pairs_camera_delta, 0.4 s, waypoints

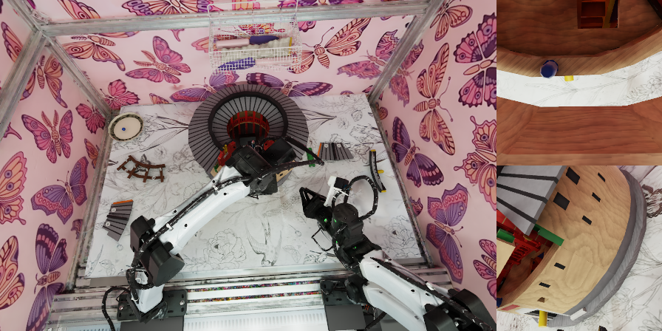R 180 83 789, -43 -59 68, 72 24 66, 19. L 28 60 734, 5 20 98, 99 -10 -3, 28. Camera 869, -1 -44 -90

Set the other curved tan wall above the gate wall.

R: position x=+0 y=+0 z=+0 rotation rx=+0.0 ry=+0.1 rz=-0.1 grip=+1 | L: position x=-8 y=-1 z=+11 rotation rx=-0.1 ry=-3.4 rz=+0.8 grip=-28
